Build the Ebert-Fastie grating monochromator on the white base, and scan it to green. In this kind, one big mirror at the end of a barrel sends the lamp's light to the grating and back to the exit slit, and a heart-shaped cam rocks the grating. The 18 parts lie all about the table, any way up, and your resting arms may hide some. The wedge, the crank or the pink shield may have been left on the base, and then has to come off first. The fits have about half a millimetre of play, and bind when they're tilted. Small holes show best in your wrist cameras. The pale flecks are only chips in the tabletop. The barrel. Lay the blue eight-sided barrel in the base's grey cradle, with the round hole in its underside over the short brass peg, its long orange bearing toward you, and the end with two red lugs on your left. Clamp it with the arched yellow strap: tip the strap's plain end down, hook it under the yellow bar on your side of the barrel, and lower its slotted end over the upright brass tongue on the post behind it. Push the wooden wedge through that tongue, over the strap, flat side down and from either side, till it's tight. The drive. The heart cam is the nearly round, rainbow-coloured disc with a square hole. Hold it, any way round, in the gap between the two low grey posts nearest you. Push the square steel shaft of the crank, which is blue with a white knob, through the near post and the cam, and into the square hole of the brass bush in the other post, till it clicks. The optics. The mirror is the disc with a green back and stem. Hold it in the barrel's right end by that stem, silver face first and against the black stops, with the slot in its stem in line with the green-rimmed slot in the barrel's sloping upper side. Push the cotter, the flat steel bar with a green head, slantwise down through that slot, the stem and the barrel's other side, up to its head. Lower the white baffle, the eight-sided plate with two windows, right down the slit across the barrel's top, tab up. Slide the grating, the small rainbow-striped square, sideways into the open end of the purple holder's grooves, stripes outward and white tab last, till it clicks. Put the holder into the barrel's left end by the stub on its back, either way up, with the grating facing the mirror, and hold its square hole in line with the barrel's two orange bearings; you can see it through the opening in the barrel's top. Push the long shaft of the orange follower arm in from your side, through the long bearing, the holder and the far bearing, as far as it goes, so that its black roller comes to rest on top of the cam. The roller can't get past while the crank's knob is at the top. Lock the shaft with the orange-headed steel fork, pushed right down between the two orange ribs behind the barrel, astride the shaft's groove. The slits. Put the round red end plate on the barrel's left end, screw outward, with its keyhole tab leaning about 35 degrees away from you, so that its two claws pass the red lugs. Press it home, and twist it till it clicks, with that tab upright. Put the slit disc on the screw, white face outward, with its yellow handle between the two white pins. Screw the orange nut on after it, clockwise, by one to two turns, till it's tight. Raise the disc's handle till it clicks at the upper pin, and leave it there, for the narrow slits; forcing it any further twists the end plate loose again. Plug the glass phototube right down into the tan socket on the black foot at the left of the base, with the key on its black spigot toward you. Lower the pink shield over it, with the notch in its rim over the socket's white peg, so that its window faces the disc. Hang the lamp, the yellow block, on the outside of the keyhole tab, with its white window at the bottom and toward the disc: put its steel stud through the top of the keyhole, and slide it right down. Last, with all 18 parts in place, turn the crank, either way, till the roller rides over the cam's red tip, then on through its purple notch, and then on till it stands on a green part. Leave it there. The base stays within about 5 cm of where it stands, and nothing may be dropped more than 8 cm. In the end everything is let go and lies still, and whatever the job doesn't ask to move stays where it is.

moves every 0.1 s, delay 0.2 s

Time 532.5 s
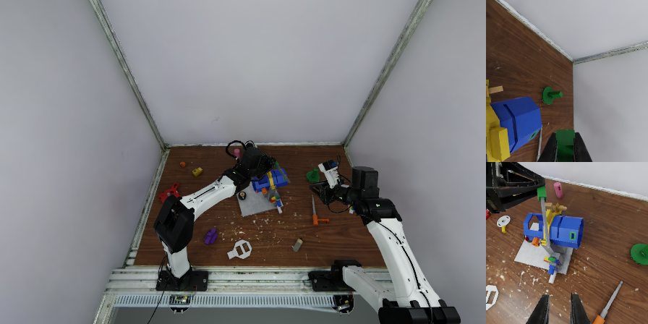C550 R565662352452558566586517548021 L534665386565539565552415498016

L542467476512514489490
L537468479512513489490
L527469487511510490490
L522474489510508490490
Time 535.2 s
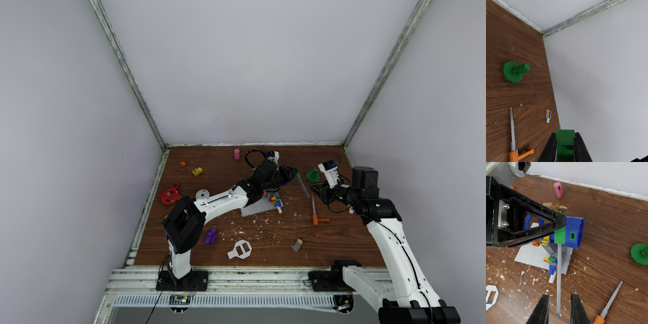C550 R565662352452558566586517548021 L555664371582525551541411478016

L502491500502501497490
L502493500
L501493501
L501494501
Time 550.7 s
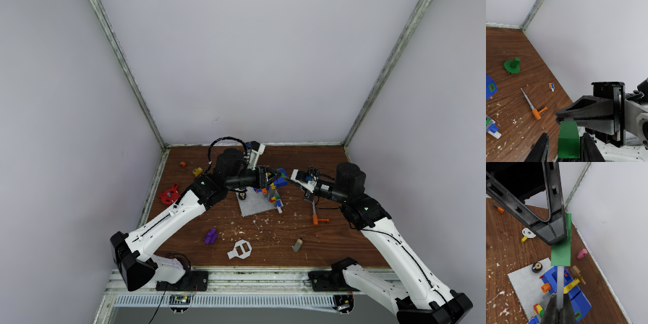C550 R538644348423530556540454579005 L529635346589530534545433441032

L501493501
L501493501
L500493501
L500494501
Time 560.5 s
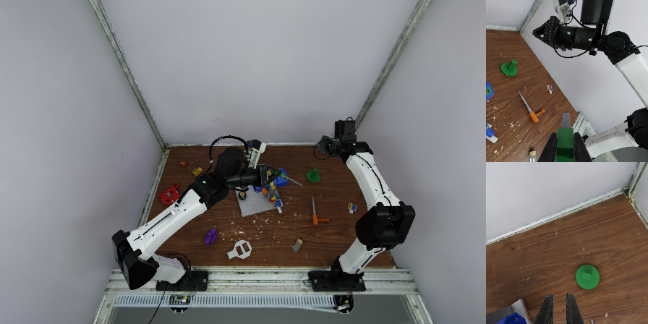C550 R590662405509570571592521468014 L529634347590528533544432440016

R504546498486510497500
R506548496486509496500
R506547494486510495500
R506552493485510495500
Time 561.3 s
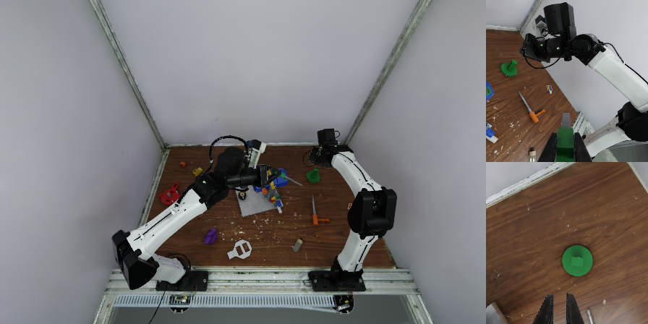C550 R589685404520583553588508454014 L529634347590528533544432440016

R507539497492505495500
R507531499494505496500
R508524502496504496500
R508520504498504497500
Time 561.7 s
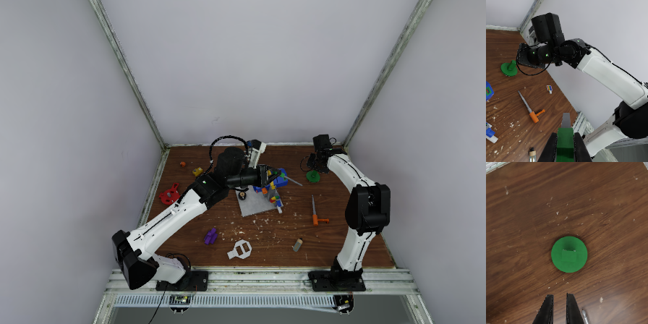C550 R590696402524586545587502451014 L529634347590528533544432440016

R509518504498503497500
R509519504498503498500
R510518504498503498500
R511518503497503498500
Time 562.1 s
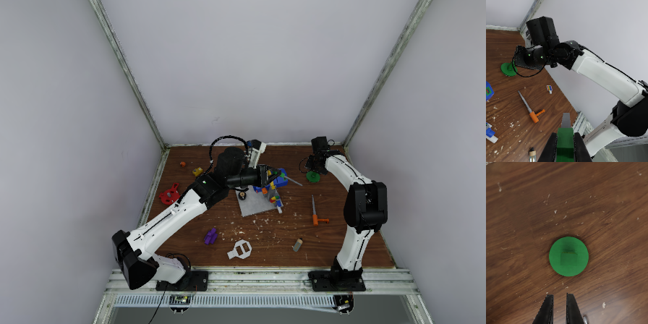C550 R590699403525586544587501450014 L529634347590528533544433440016

R511518503497503497500
R510517502497503497500
R509514501497502498500
R510511499497503498500
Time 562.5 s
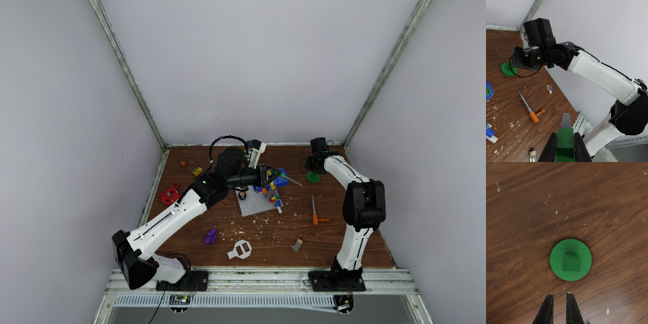C550 R590702404525586545586501450014 L529634347590528533544433440016

R510510498497503498500
R509511498497502498500
R509511498497502498500
R509511497497502498500
R509510497497502498500
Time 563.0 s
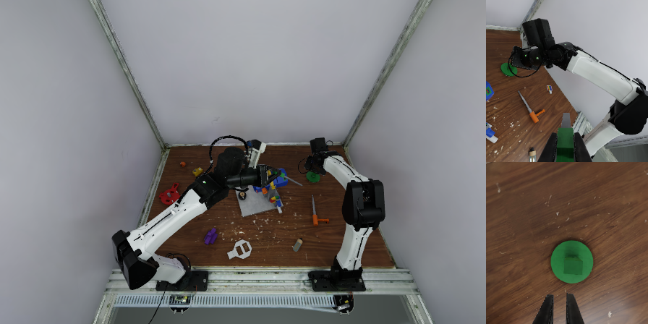C550 R590703405524586545586502450014 L529634347590528533544433440016

R509510497496502498500
R509509498497503498500
R509508498497502498500
R509508498497502498500
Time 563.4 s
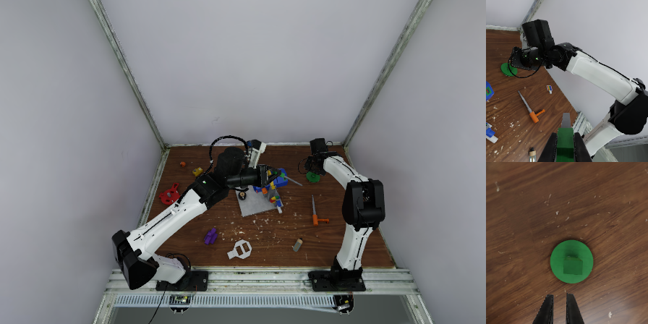C550 R590703405525586545586502450014 L529634347590528533544433440016

R509508498497502498500
R509508498497502498500
R509508498497502498500
R508508498497502498500
R507507498497502498500
R504503498498501498500
R503500499
R502499499
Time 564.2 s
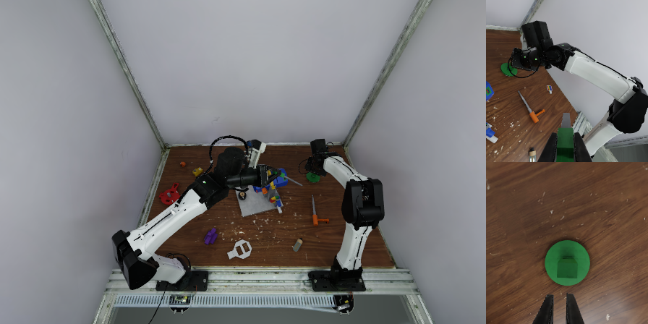C550 R591705405526586543586500449014 L529634347590528533544433440016

R502499499
R502499499
hold
hold
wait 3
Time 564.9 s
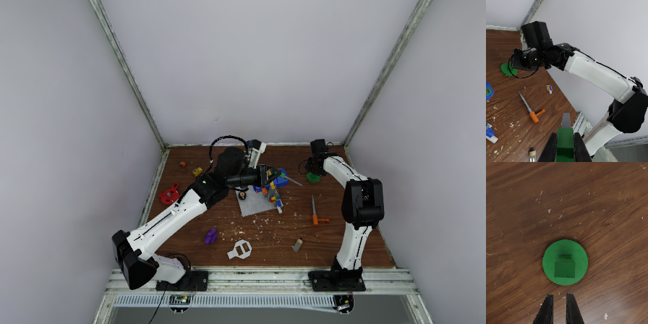C550 R592706404527587542586499448013 L529634347590528533544433440016

R500498502
R500498502
hold
hold
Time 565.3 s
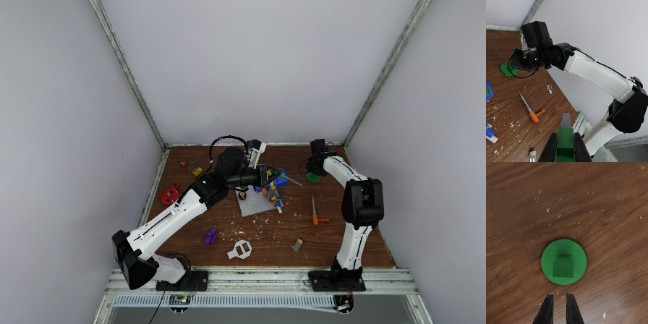C550 R592705404527587542586498448013 L529634347590528533544433440016

hold
R502506504500500500533
R505514507500501500533
R507519510501501500517
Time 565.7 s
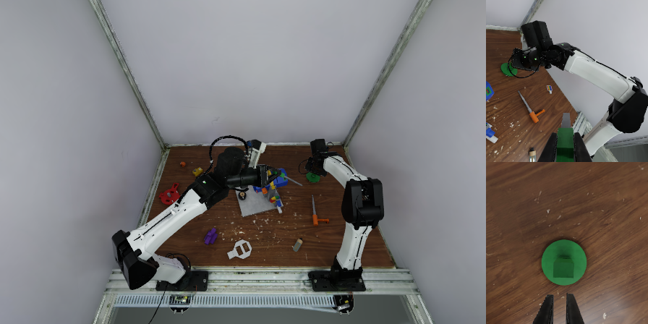C550 R592705404527587542586498448021 L529634347590528533544433440016

R508519511
R505513510
R503511508
R502511506
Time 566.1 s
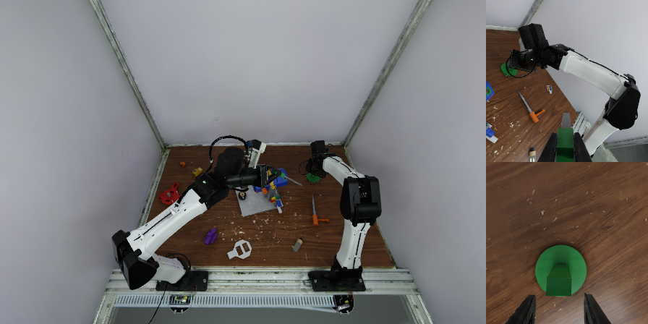C550 R594711406528587541585497447046 L529634347590528533544433440016

R501512505
R502513504
R501511503
R501511503
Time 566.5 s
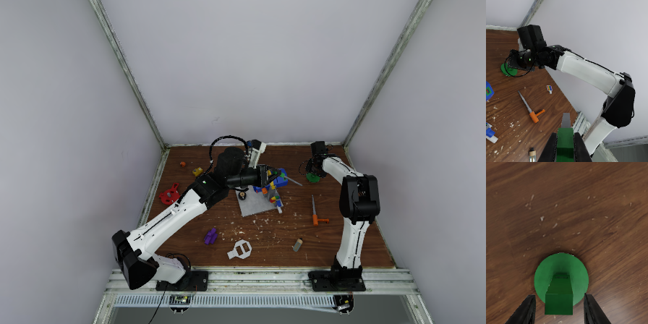C550 R595713408528586542585498447046 L529634347590528533544433440016

R501511503
R501511503
R500509502
R499506501
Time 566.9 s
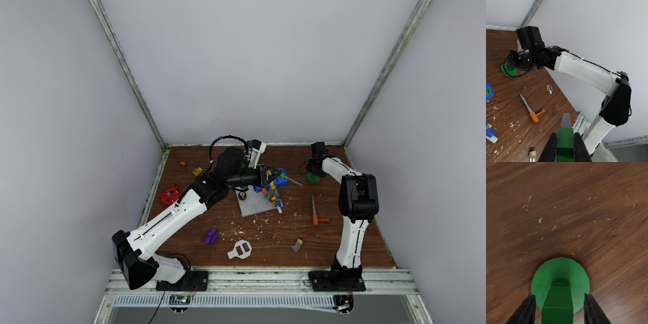C550 R596715410529586542585497447046 L529634347590528533544433440016

R498504500
R498504500
R498504500
R498504500
R498504500
R498504500
R498504500
R498504500
R498504500
R498504499
R498505498
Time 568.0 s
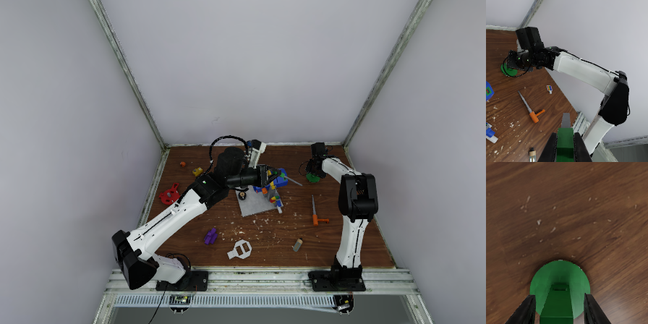C550 R597716410529586542585498447046 L529634347590528533544433440016

R498505498
R498504498
R498503498
R498503498
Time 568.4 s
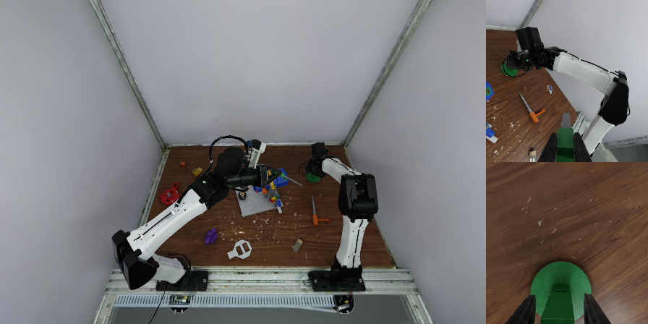C550 R596716410528586543585498447046 L529634347590528533544433440016

R498503498
R498504498
R498503498
R499503498
R499503498
R499503498
R499503498
R499503498
R499502498
hold
R500500500500500500464
R500500500500500500464
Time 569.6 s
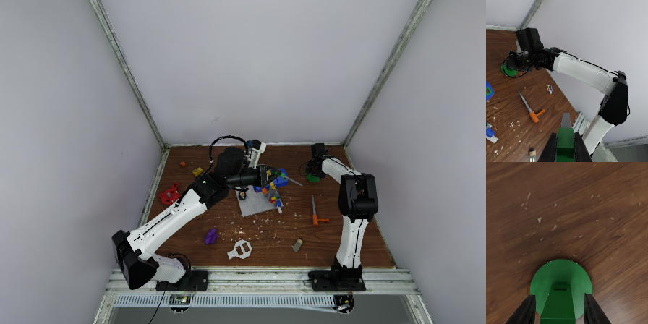C550 R596717410528586542585498447046 L529634347590528533544433440016

R500500500500500500481
R500500500500500500488
R500499500500500500488
R500500500500500500488
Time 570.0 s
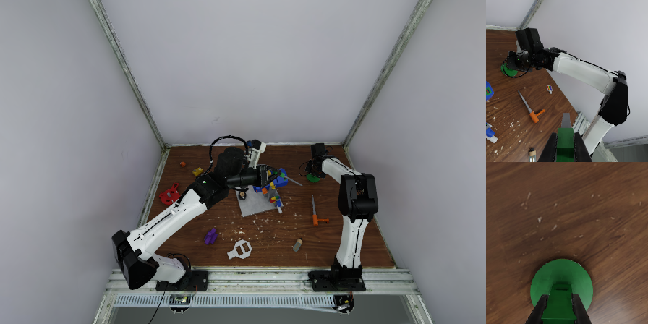C550 R596717410528586542585498447022 L529634347590528533544433440016

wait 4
R500494500 L490490504500498501490
R500488500 L480479508501497502490
R500482500 L472471510501496502490
R500483500 L477483508500497503490
R500477501 L477495509500496506490
R500471504 L475502513500495509490
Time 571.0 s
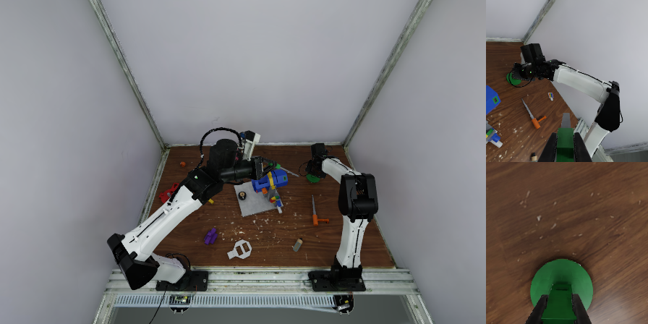C550 R596717409528587541585498448022 L524624351588525539545434440016

R500466505 L470499519501492510490
R497460506502500504490 L468500527503489512490
R494457505501499509490 L470509532503487514490
R493460504501499510490 L477519530501489514490
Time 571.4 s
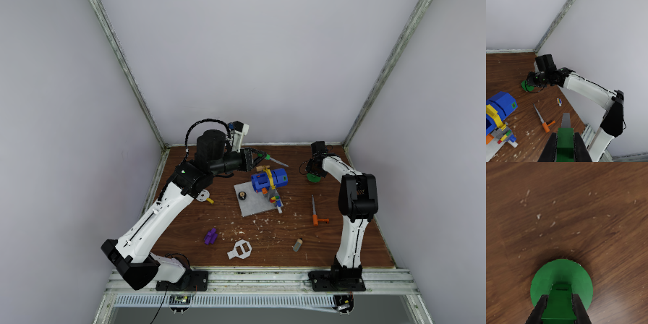C550 R596714409527588539585497448022 L515618355584527547552438441016

R489474498498499515490 L478526534501487517490
R485488491495498519490 L477526537502486518490
R486492492495499517490 L482521530502489515490
R483495493496499519490 L481522531503489517490
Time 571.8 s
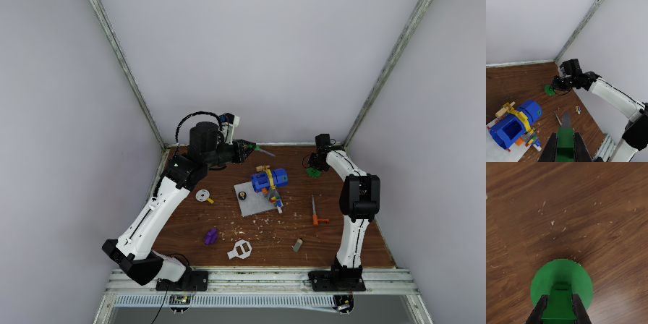C550 R594706410518590539586505449022 L508617364575532558565448445016

R480497494495499522490 L481524533504488519490
R477498493495500525490 L483526537506488522490
R476497493495500527490 L484530538506488525490
R474495493495500528490 L490533535506489527490
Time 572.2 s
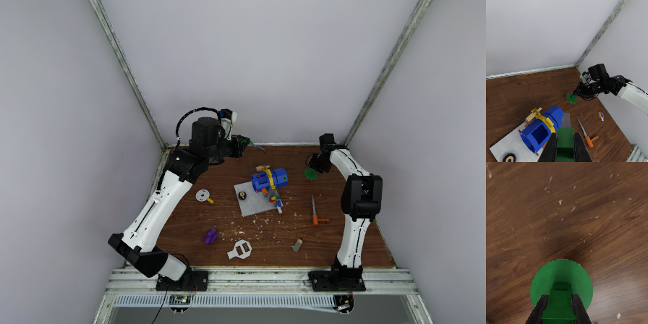C550 R591707407501595533584517449022 L502620372563537568577461450016

R473494493495500529490 L494532533506491528490
R472492493495501530490 L500532528507493529490
R472490493495501530490 L508531523507496529490
R473487492495502530490 L516532516506499530490
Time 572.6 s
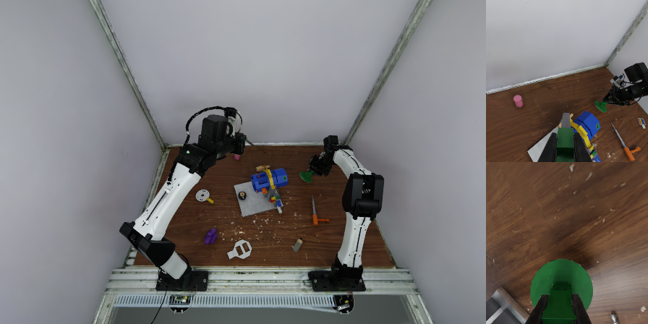C550 R586709405478594526578533446022 L500626383546544577589484456016

R473487491495502531490 L521530513506501529490
R474486490495502531490 L526530508506503529490
R474487489494502531490 L530532503506504529490
R475486490494502531490 L533532498505506528490
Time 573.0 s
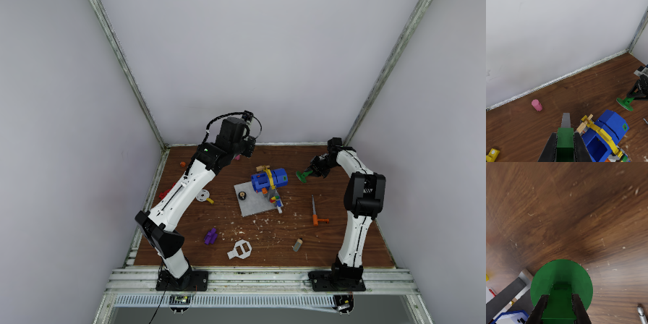C550 R581708403455586524565550443022 L506632387535548581589511455016

R477484492495502530490 L535530495505507527490
R480483494496501525490 L526524497504505521490
R482482495497501524490 L525524493504505519490
R483481494497501524490 L526524490503506519490
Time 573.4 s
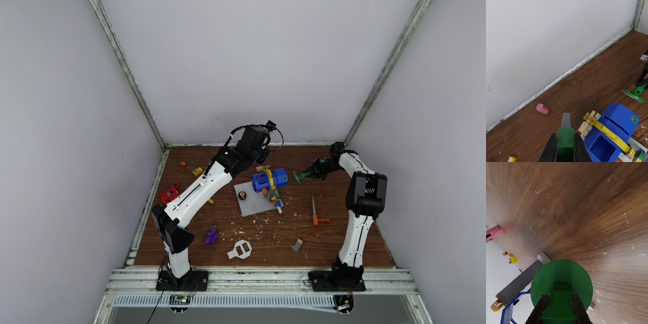C550 R577707400436574521550560438022 L518639385531550581579534449016

R484481493496502523490 L528524488503506518490
R483481493496502523490 L533527485503508518490
R482479493496502523490 L532529483502508518490
R480478493497501524490 L532528483502508518490
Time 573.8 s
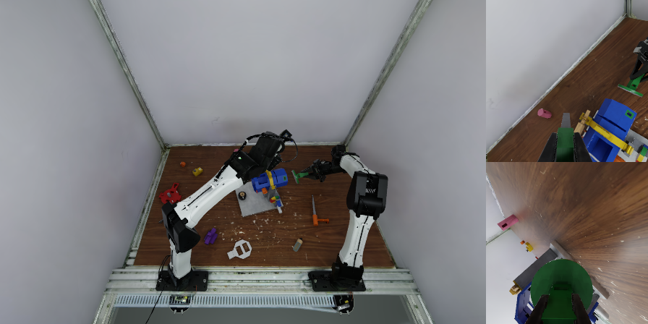C550 R574705399425563520537566434022 L527642381530550581568548445016

R477478493499501519490 L533529481502509517490
R473478493500500514490 L531530478502509517490
R470476494502500509490 L530531476502509518490
R475469498505499507490 L520526484501506514490
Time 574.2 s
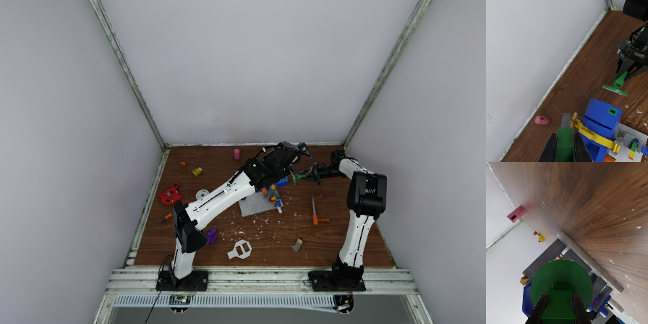C550 R571706397417552520525567430022 L538647374533551579555558440016

R480464500507499506490 L519528483501506514490
R489466502506499506490 L519530481501507515490
R493471500505499506490 L524533476501508516490
R493473499504498505490 L520532480500507514490
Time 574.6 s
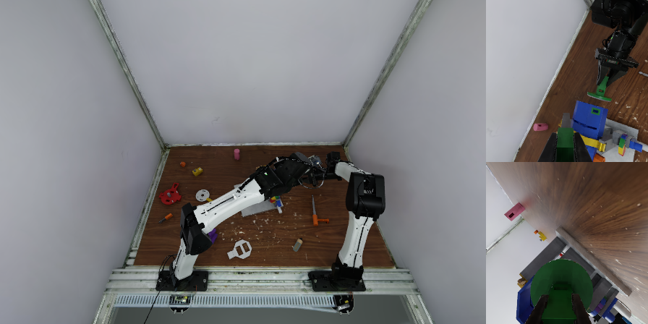C550 R566706396416550520522566429022 L546650367536552577543565437016

R493474498504498505490 L516537483499506515490
R493474498503498505490 L509537487499504515490
R493474498503498505490 L508538488498504515490
R493474498503498505490 L507539488498503515490
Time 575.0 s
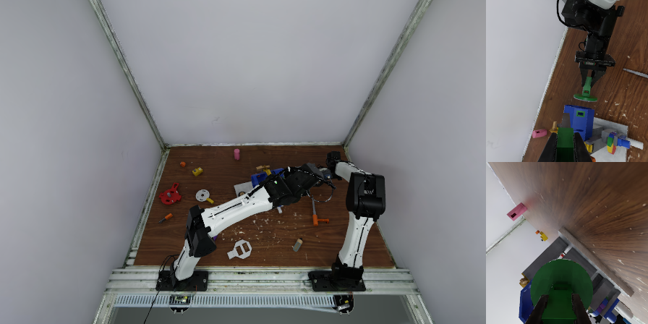C550 R566706396416550521522567429022 L554655360538555575531569434016

R493474498504498505490 L505534490498502512490
R493474498504498505490 L500529498499501510490
R493475499504498505490 L496525505499500507490
R494476499503499504490 L494526508499499507490
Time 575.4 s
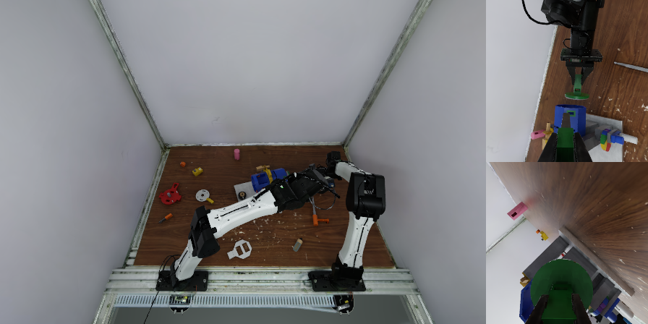C550 R565706396415549521522567429022 L556661357537558573522570433016

R494478499503499504490 L495527508499499506490
R494478498503499503490 L495524509499499505490
R494479498503499503490 L496523509499499504490
R494479498503498503490 L496521509499499503490
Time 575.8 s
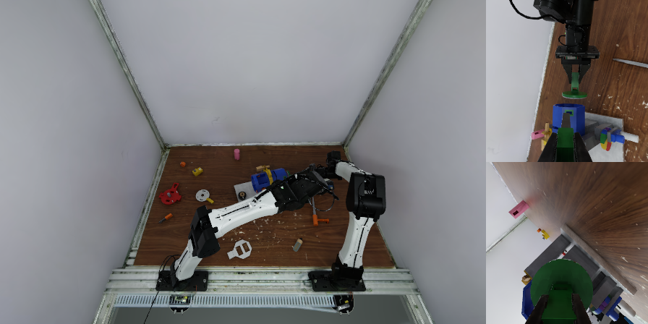C550 R565705396415548521521567429022 L556664358535559573520571433016

R494480498503498503490 L497520507499499503490
R494481498503498503490 L497518504499499503490
R495481499503498503490 L498515502498500503490
R495481499504498503490 L497515501498500503490
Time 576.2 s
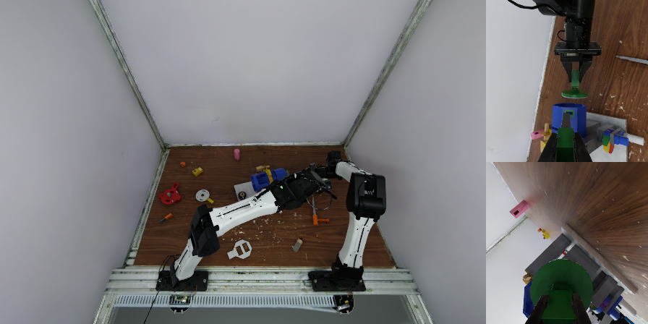C550 R565704396415548521521567429022 L555666360534559573520572433016

R495480499504498503490 L497515501498500503490
R495481500504498503490 L497515501498499503490
R495481499504498503490 L496515502498499503490
R495481500504498503490 L496514502498499503490
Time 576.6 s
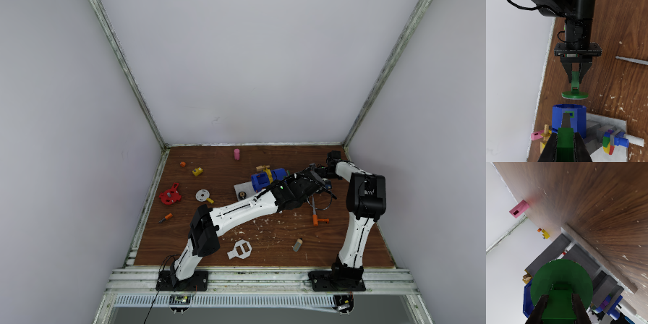C550 R565704396415548521521567429022 L556667360535559573520572433016

R494481499504498503490 L496514502498499503490
R495481499504498503490 L496514501498499503490
R495481499504498503490 L497515501498499503490
R494481499504498503490 L497515501498499503490
R494481499504498503490 L497514501498499503490
R495481499504498503490 L497514501498499503490
R495481499504498503490 L496515501498499503490
R494481499504498503490 L497514501498499503490
R495481499504498503490 L496514501498499503490
R495481499504498503490 L496514501498499503490
R495481499504498503490 L497514501498499503490
R495481499504498503490 L496515501498499503490
R495481499504498503490 L497515501498499503490
R495482500503499503490 L497515501498499503490
R496485500503499502490 L496514501498499503490
R497491501 L496514501498499503490
R497496501 L496514501498499503490
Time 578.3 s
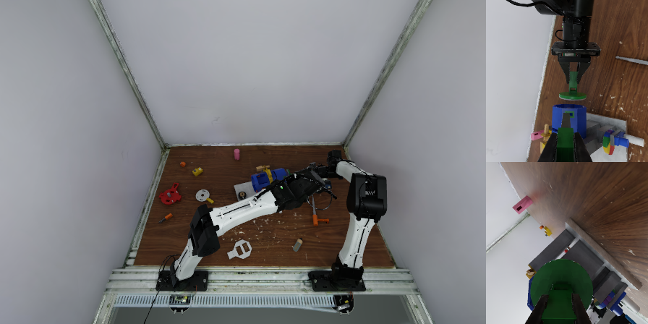C550 R565701396414546521520569430022 L555667360535559573520572433016

R497498501 L497514501498499503490
R498498501 L497514501498499503490
R498498501 L497514501499499503490
R498498501 L497514501498499503490
R498498501 L497514501498499503490
R498498501 L497512501
